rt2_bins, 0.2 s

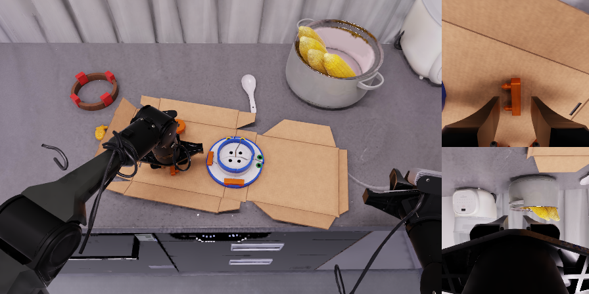R 229 -346 202, 90 -19 -40, 21 98 1, 20. L 361 110 35, 18 2 -98, -14 99 0, 35. Camera -8 -2 711, 52 -2 -85, -3 -100 0

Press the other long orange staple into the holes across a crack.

0 128 128 128 128 128 128 198 128 128 124 128 128 128 153
